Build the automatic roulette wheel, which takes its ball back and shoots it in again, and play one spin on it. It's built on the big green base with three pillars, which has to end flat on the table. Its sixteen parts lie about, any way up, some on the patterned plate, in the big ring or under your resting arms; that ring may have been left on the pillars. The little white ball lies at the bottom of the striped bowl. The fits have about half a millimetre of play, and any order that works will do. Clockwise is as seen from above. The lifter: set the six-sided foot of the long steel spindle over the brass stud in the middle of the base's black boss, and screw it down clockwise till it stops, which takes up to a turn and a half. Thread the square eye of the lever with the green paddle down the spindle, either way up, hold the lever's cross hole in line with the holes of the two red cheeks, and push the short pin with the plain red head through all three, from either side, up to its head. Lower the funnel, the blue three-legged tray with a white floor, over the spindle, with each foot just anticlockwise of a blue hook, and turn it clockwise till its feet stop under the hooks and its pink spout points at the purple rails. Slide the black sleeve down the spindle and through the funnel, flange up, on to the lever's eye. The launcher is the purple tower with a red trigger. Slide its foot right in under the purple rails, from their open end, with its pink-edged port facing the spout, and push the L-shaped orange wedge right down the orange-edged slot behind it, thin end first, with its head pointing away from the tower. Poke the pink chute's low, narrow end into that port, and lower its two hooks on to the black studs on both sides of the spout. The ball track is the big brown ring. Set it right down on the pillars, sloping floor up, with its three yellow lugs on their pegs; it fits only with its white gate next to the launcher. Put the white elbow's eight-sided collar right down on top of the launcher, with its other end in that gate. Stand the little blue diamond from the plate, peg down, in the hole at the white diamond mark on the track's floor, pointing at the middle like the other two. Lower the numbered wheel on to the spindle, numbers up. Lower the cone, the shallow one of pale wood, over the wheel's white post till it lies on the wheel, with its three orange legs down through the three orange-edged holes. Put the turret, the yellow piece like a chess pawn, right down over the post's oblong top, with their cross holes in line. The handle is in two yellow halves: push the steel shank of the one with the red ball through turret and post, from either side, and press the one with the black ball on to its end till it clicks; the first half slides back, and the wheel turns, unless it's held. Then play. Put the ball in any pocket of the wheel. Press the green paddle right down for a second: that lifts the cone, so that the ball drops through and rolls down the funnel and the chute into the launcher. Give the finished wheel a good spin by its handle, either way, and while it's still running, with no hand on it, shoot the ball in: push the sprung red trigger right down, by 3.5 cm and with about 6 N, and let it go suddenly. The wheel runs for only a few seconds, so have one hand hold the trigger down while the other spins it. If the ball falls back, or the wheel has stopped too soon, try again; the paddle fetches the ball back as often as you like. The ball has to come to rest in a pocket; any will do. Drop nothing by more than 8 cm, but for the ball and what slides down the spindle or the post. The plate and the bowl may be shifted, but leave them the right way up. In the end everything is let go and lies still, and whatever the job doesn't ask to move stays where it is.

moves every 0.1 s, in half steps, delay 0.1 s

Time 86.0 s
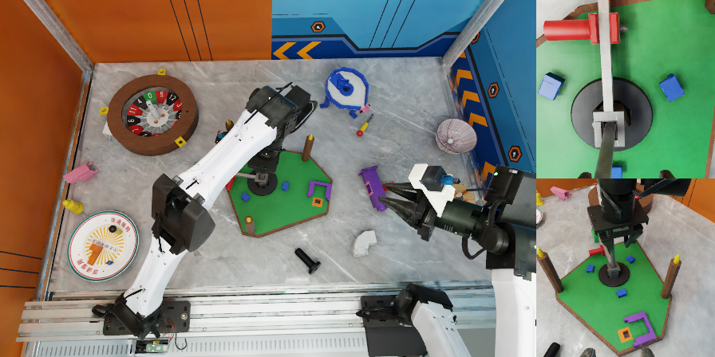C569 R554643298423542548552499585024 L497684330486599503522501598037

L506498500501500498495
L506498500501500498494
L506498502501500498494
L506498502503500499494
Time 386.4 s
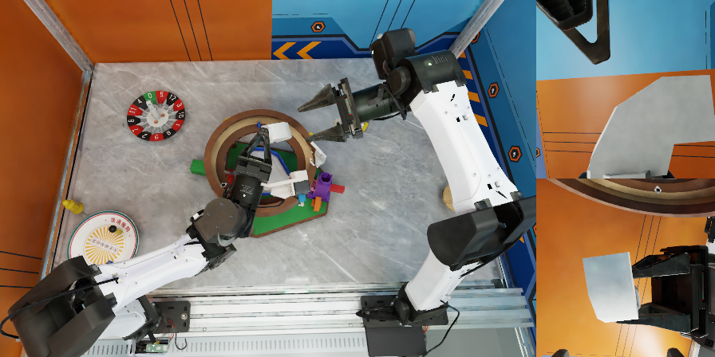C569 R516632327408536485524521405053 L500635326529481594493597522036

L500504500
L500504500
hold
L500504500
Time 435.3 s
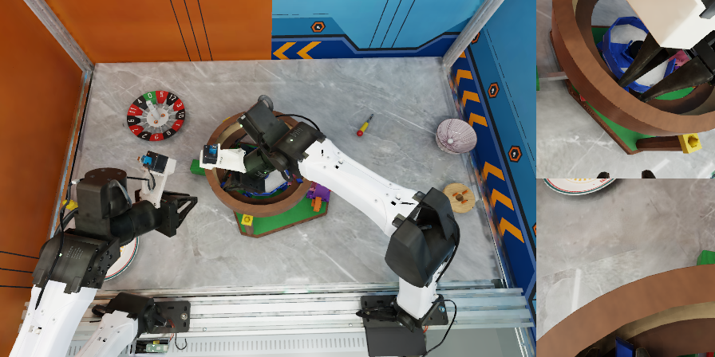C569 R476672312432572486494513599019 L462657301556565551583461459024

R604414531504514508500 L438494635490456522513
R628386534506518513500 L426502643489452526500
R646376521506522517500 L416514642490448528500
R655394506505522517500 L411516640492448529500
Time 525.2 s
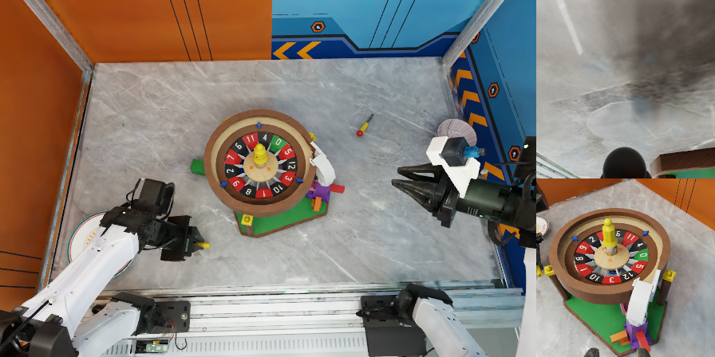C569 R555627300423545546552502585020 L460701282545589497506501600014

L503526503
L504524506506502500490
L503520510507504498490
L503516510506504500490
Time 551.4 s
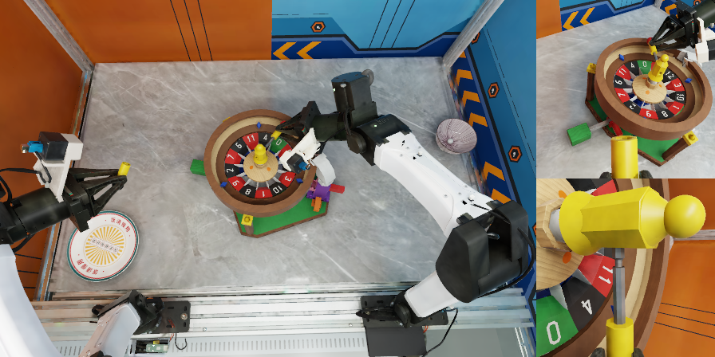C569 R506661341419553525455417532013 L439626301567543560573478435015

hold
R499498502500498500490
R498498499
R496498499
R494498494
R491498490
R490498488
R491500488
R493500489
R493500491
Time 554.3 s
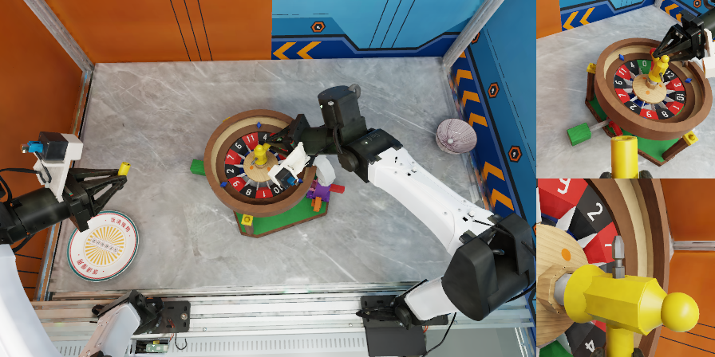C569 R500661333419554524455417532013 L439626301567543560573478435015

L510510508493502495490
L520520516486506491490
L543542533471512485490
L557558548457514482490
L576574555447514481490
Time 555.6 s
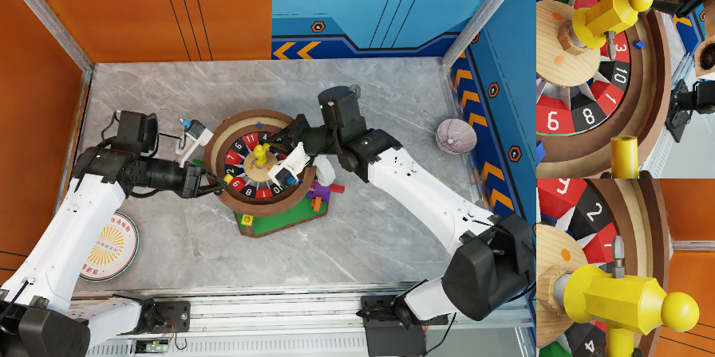C569 R500661333419553524455417532013 L480658307584555503550426455015

L544516544491492501490
L525502543499492502490
L519492541506494500490
L511482534509496499490
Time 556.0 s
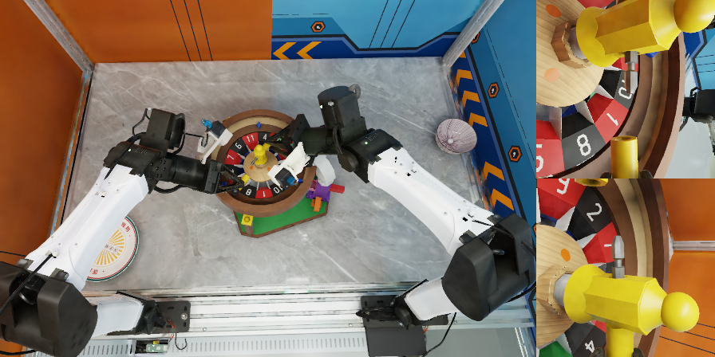C569 R500661333419553524455417532013 L487663310583556499552422465015

L509480527511498498490
L505484521509498499490
L506486519509498499490
L504486518509498499490
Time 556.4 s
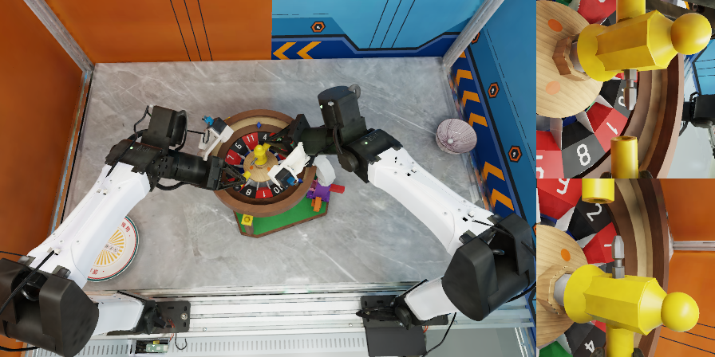C569 R500661333419553524455417532013 L488662311583556500552422465015

L504486518509500499490
L505488517509500499490
L502492511506500500490
L501498504
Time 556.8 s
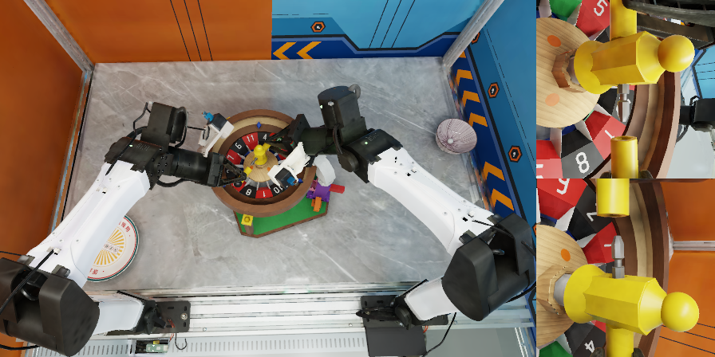C569 R500661333419553524455417532013 L488661313583555502552423463015

hold
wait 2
L501500504503502497490
L501500509504504495490
L501502509504504495490
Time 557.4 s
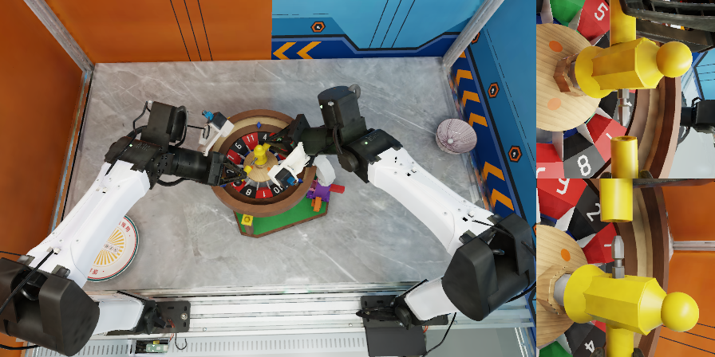C569 R500661333419553524455417532013 L488661314583556503552424462015

L503500503502504494490
L504494499502504494490
L507492498500504494490
L510492502
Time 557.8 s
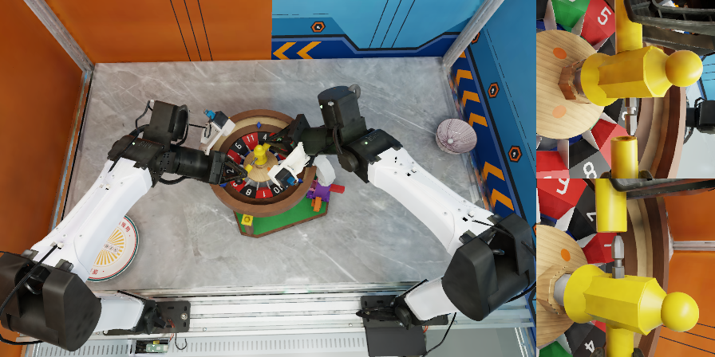C569 R500661333419553524455417532013 L489662315583556503552424461015

L512492507
L511494506
L511492506
R499500496 L509492505
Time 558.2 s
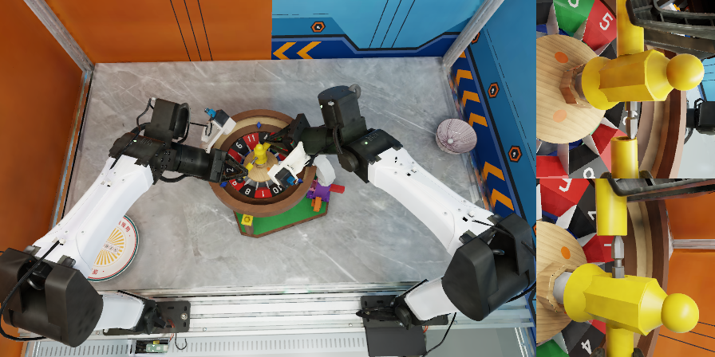C569 R500661334419553525455417532013 L489662316583556502552424461015

R498500495 L509492505
R498500495 L509492505
R498500495 L509492505
R498500495 L509492505
R498500495 L509492505
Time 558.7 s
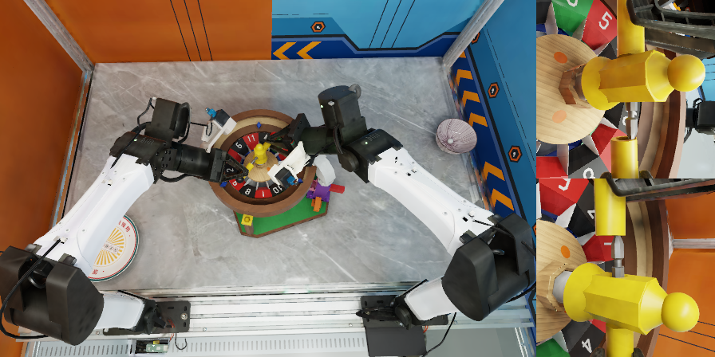C569 R500661334419553525455417532013 L489662316583555502552423462015

R498500495 L507490505
R498500495 L507490505
R498500495 L507490505
R498500495 L507490505
R498500495 L507490505
R498500495 L507490505
R498500495 L501494503503500499490
R498500495 L498498499
R498500495 L496500499500498500490
R498500495 L493500495
R498500495 L490500492
R498500495 L489500490
R498500495 L488500487
R499500497 L490500486
L490502486
L490500486
L490500486
L490500486
L491500488
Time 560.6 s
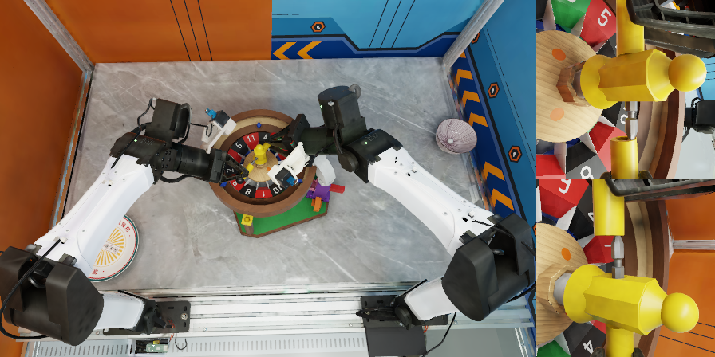C569 R500661333419553525455417532013 L489662315583555501551423462014

L494502494
L494504494
L496504494
L498502495
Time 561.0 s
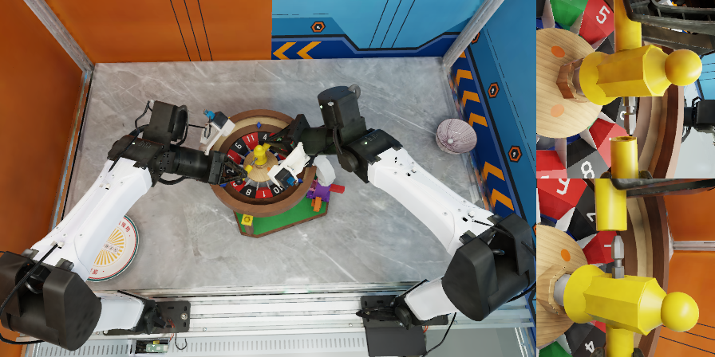C569 R500661333419553524455417532013 L488662315584555502551423462014

L498502495
L499500496
L499500496
hold
hold
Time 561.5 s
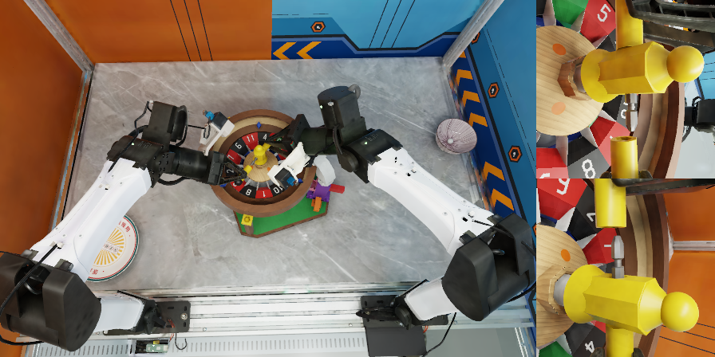C569 R500661333419553524455417532013 L488662315583555502551423462014

hold
hold
hold
hold
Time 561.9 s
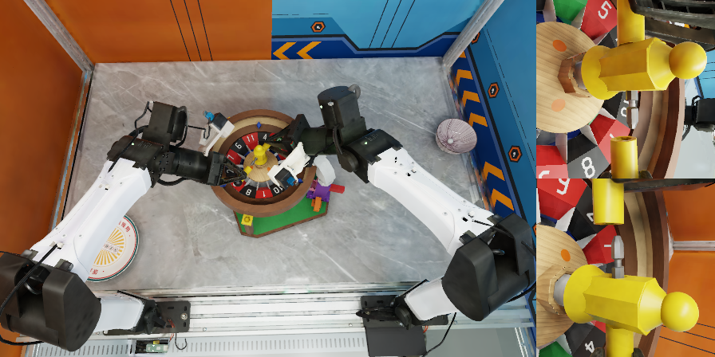C569 R500661333419553524455417532013 L488662314583555501552423463014

L502496501503500497490
L504492501507498492490
L504492501506498494490
L502492505505498493490
L503492510
L504496508
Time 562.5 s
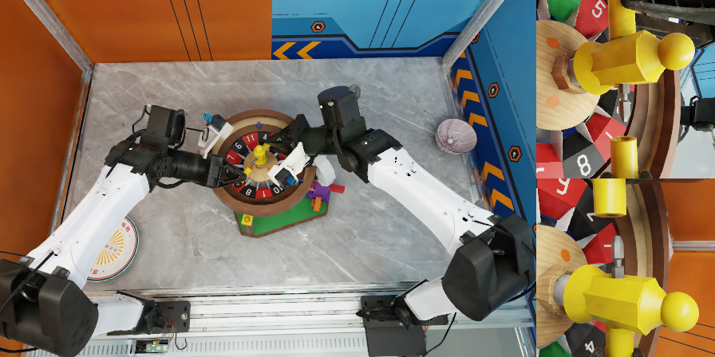C569 R500661333419553524455417532013 L488661313584554503550423461014

L504498508
L502498507
L502500505
L501502504
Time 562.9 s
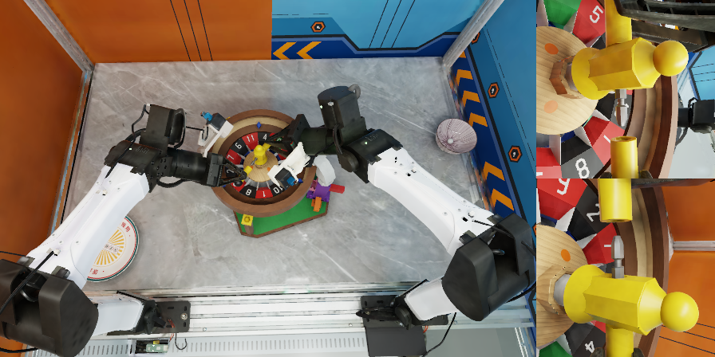C569 R500661333419553524455417532013 L488661314585552503549422461014

L501502503
hold
hold
hold
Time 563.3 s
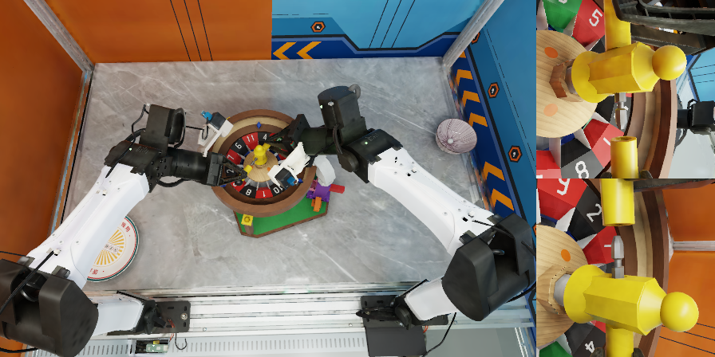C569 R500661333419553524455417532013 L489661314585552504549422461014

L502502501499502502490
L504502501501504503490
L504502501
L504502501
L504502501
L504500501
L504500501
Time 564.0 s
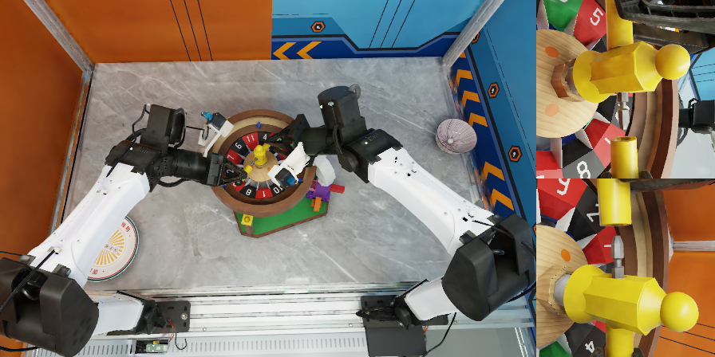C569 R500661333419553524455417532013 L489661314585552503549422460014

L504498501
hold
hold
hold
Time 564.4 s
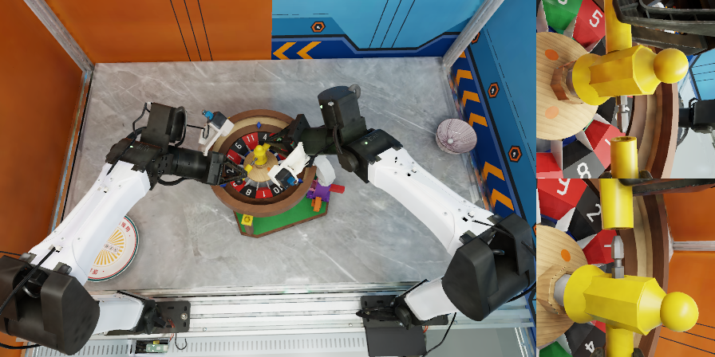C569 R500661333419553524455417532013 L489661315585552503549423460014

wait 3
L501500503
L502500505
L505500508
L507500511
L507500511
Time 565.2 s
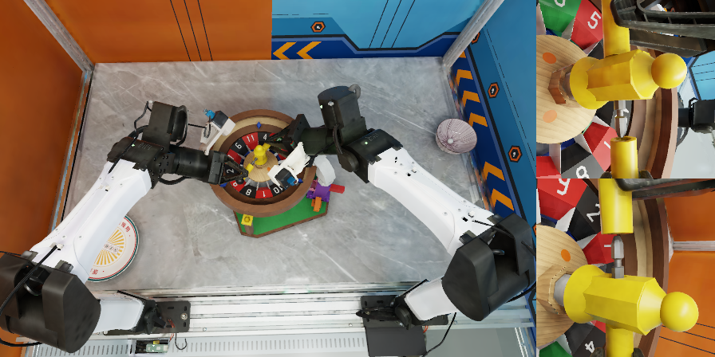C569 R500661333419553524455417532013 L489661315585552502549423459014

L505500510
L504500508
L502500507
L502500505
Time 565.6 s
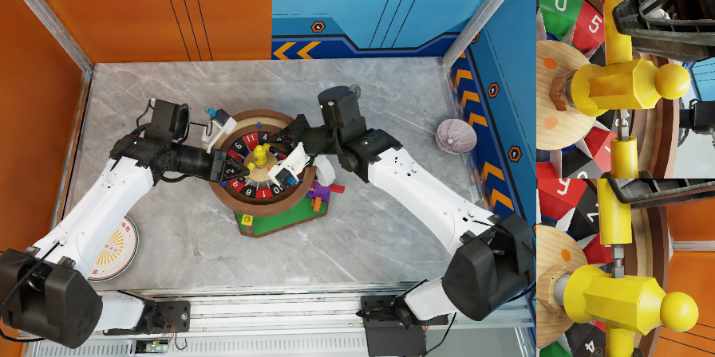C569 R500661333419553524455417532013 L490661316585553502549423460014

L502500505
L501500504
L501500504
L502500505
L501500504
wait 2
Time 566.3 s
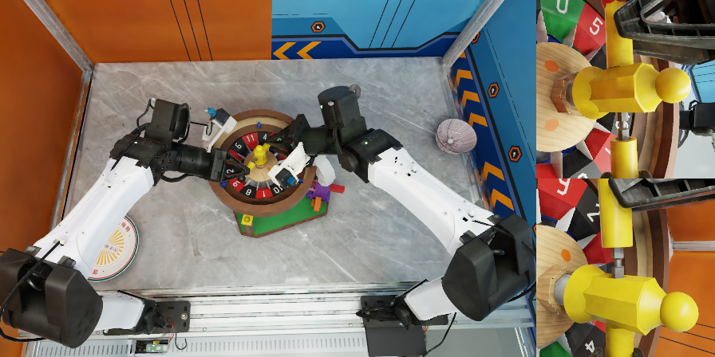C569 R500661333419553524455417532013 L490661316585553503549423460014

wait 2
L504500506
L507500509
R497498497499498502490 L511498517
R495498492497496501490 L510496519
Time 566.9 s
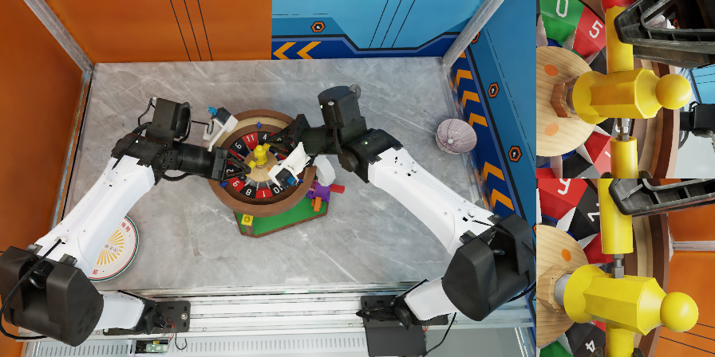C569 R500661333419553524455417532013 L491661317585553503549423460014

R490498486497494501490 L511496521504500499490
R487498483497492503490 L508496518507500498490
R483498477497490503490 L508494520509500499490
R479498471494488504490 L507492522511500498490
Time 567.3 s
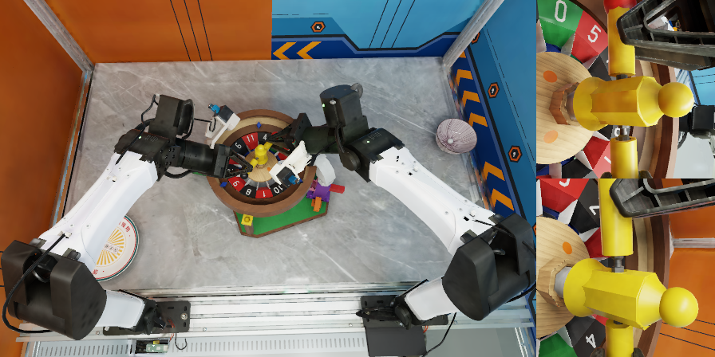C569 R501661334419554525455417532013 L491661318585553502549422461014

R477498468494486504490 L508492524513498498490
R477500468494486504490 L506492524513498498490
R477500468494486504490 L506492524513498498490
R477498468494486504490 L506492524513500498490
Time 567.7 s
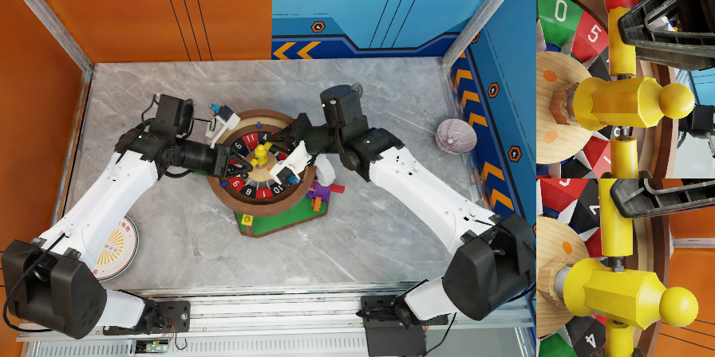C569 R501661334419554525455417532013 L492661318585553501550422462014

R477498468494486504490 L506492524513500498490
R477500468492488505490 L506492524513500498490
R477500468492488505490 L506492524516500497490
R477500468492488505490 L506492524516500497490
R477500468492488505490 L506492524516500497490
R477500468492488505490 L506492524516500497490
R477500468492488505490 L506492524516500497490
R477500464492486505490 L506492525518498496490
R476500461492482505490 L503492527522498493490
R476500461492484505490 L506490525519494494490
R476500461492484505490 L508490524517490495490
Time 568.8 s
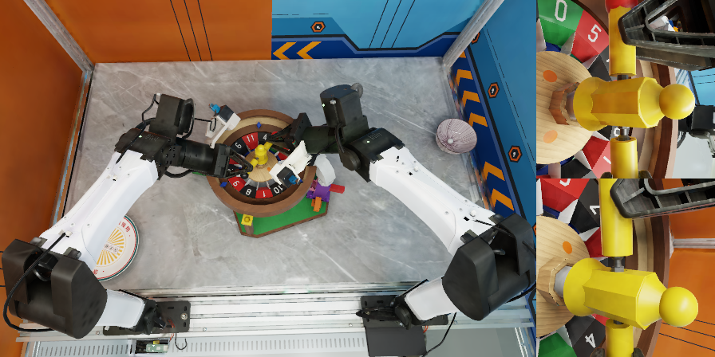C569 R501661334419554525455417532013 L492661318585553501549422462014

R476500461492484505490 L506488524513490498490
R476500461492484505490 L506488524510492502490
R476500461492484505490 L504488525509498503490
R476500461492484505490 L503488527509504505490
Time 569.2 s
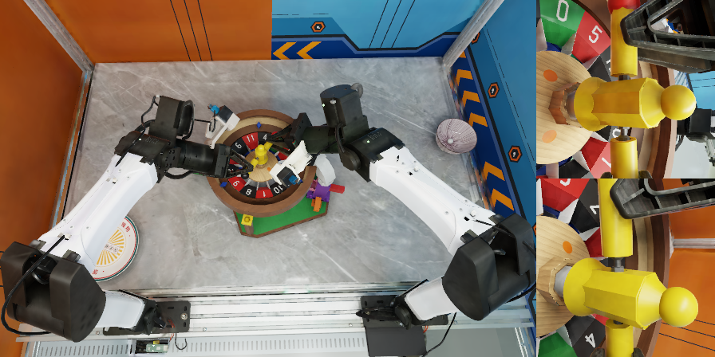C569 R501661334419554525454417532013 L492661318585553502550421465014

R476500461492484505490 L502488529512508502490
R476500461492484505490 L501490526518512498490
R476500461492484505490 L501492526524508494490
R476500461492484505490 L504492523525506490490
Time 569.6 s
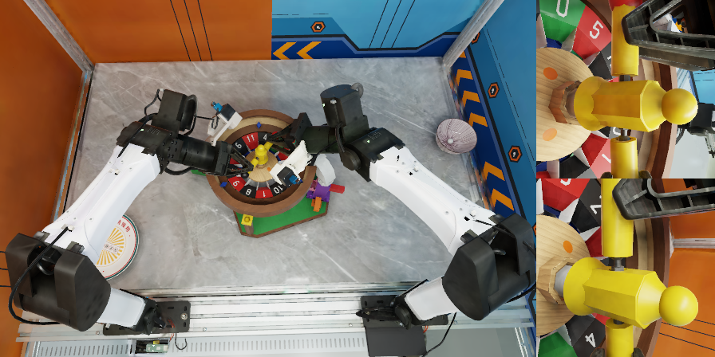C569 R501661334419554525455417532013 L492661318583555498551422464014

R476500461492484505490 L505492521526500488490
R476500461492484505490 L508492520526494488490
R476500461492484505490 L510490525522494491490
R476500461492484505490 L512490530514494497490
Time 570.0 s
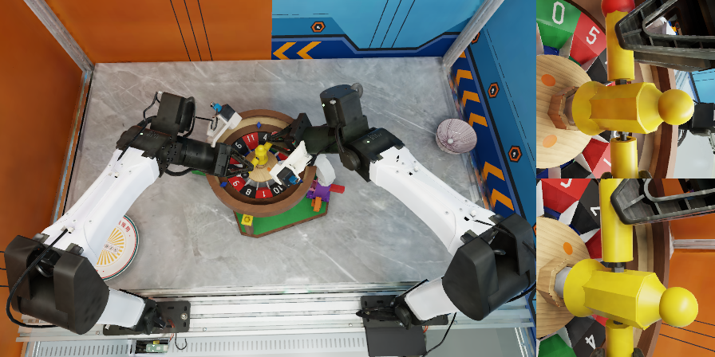C569 R501661333419554524454417532013 L492661319585553500548422461014

R480500467492486505490 L512488532510496502490
R480500467492486505490 L512488532513496500490
R480500467492486505490 L510488531513498500490
R479500465492486505490 L508488531515498499490
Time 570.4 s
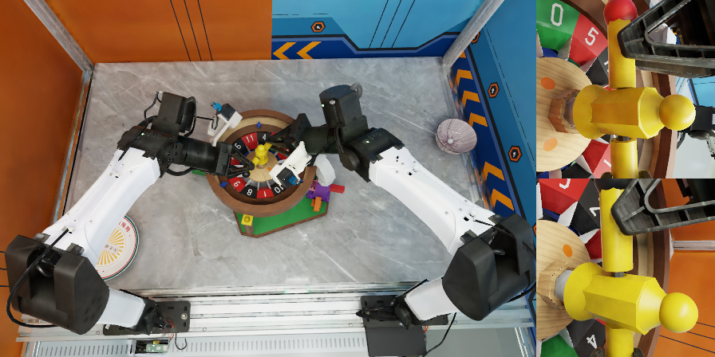C569 R501661333419554524454417532013 L492661319585553501549422462014

R479500465492486505490 L508488531515498499490
R479500465492484505490 L508488531516498497490
R479500465492484505490 L508488531516498497490
R479500465492484505490 L508488531516498497490
R479500465492484505490 L508488531516498497490
R475500459489482507490 L506490530521496495490
R472498454489480507490 L504490531527496491490
R472498454489480507490 L506490530524492492490
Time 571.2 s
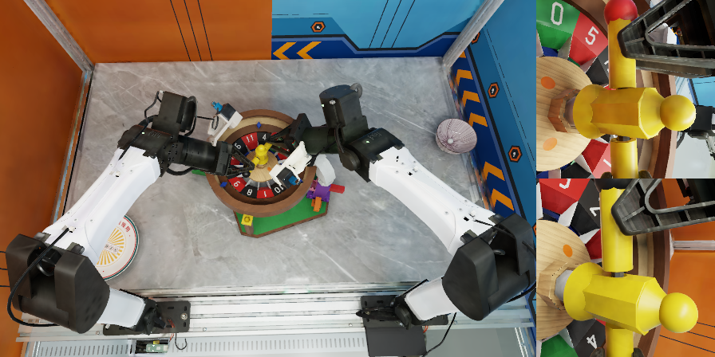C569 R501661333419554524454417532013 L493661319585553500549421463014

R472500454489480507490 L509488529519486494490
R472500454488482509490 L509486529513488500490
R472500454486482508490 L509484529509490505490
R472500454486482508490 L505484532506498506490
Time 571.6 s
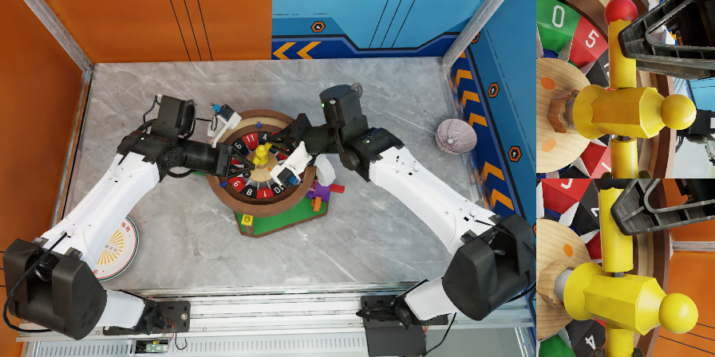C569 R501661333419554524454417531013 L493661319586552503549421463014

R472500454486482508490 L503484533504504508490
R472500454486482508490 L503486533510510502490
R472498454489480507490 L502488530516514497490
R471498451491478507490 L503490527525510490490
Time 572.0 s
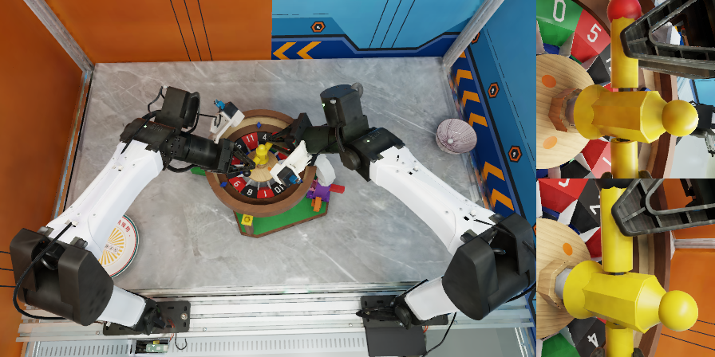C569 R501661334419554524455417533013 L493661319583556497551422465014

R470498453491478507490 L504492525529506485490
R470498453491478507490 L504492523530496483490
R471498451491478507490 L507492522531490484490
R471498451491478507490 L508488524524490494490
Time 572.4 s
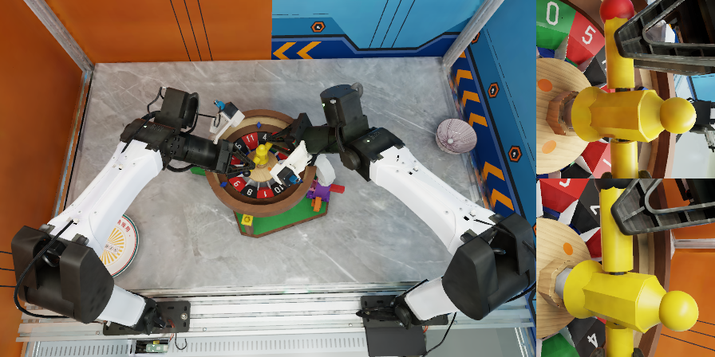C569 R501661334419554524454417532013 L493661319585552498548421462014

R472498454489480507490 L509486529515494501490
R472500454486482508490 L506486530514496503490
R472500454486482508490 L506486530515498501490
R474500454486482508490 L506488530517498500490
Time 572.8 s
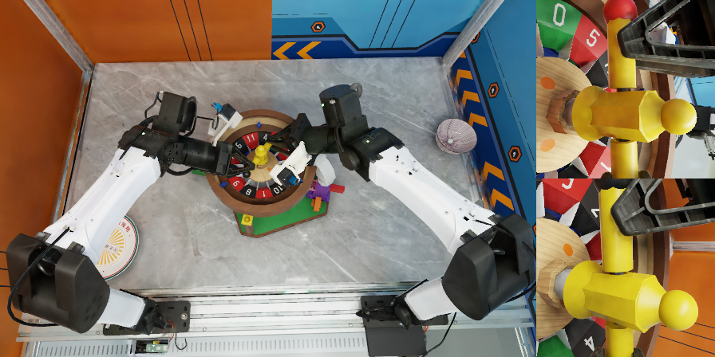C569 R501661334419554524454417531013 L493661319585553500549421463014

R472500454486482508490 L506486530518498498490
R472500454486482508490 L506486530518498498490
R474500454486482508490 L506486530518498498490
R474500454486482508490 L508486531518498498490
R472500454486482508490 L506486530518498498490
R472500449486480508490 L505488532526496493490
R469500446486476508490 L502490535532496488490
R469500446486478508490 L507488532529488491490
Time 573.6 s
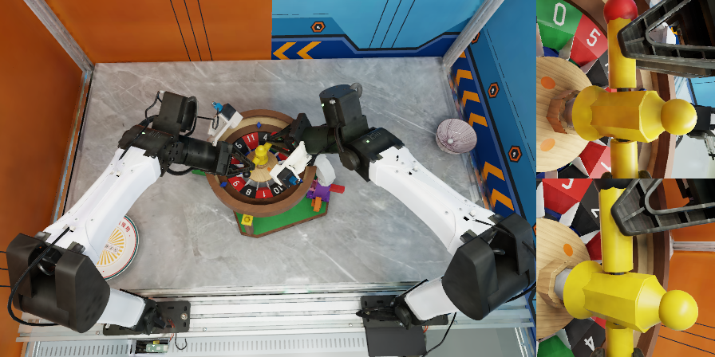C569 R501661334419554524454417530013 L493661319585552500549421463014

R469500446486478508490 L510484531521482495490
R469500446484478509490 L510482531513484500490
R469500446482480508490 L509480533508488507490
R469500446482480508490 L507480534505498508490
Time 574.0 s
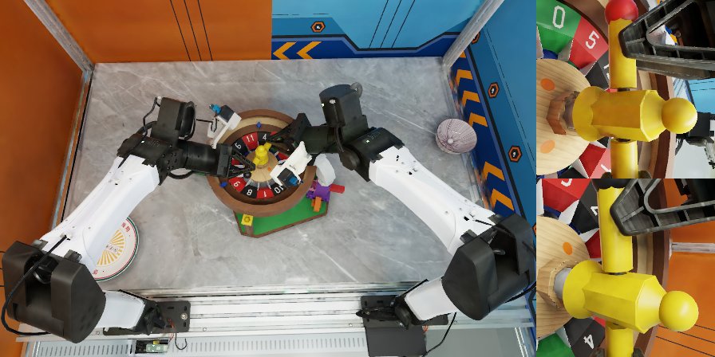C569 R501661334419554524453416528013 L493661319586551504549421464014

R469500446482480508490 L503480537503506510490
R469500446484480509490 L502484535510514502490
R467498443486476508490 L501488532519520494490
R466498443489474507490 L503490527528516487490
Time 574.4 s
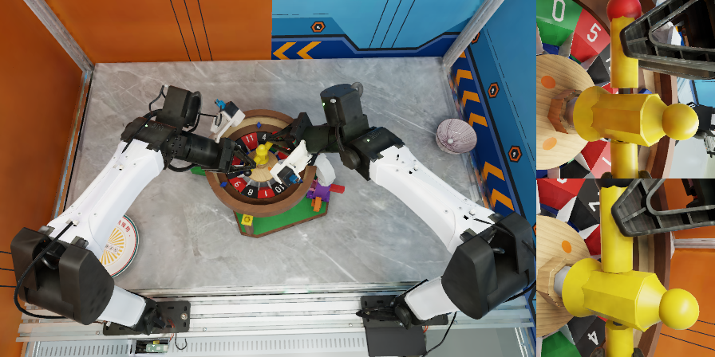C569 R501661334419554525455417533013 L493661320583556497552422466014

R466498443491474507490 L503492527534510483490
R466498443491474507490 L506492525536498483490
R466496443491474507490 L506492524538488482490
R466498443490474509490 L507488526528488493490
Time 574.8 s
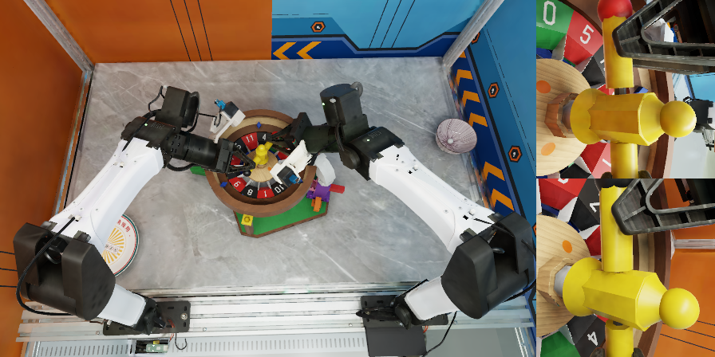C569 R501661334419554524454417531013 L493661319586552497547420462014

R467498443486478508490 L509486533516492502490
R471500445486480510490 L510484536516496504490
R471500445486480510490 L509484535518498502490
R472500447484480509490 L506486530520498499490
